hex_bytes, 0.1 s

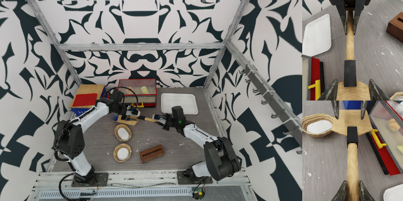R 39 758 436, -76 53 38, 23 -33 91, 19. L -93 723 450, 76 65 2, -25 32 -91, 48. Camera 884, 0 78 63, 100 0 0

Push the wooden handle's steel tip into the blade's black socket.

7FB7D078E8147A1882FFF7EF7FB80B8227E8809763
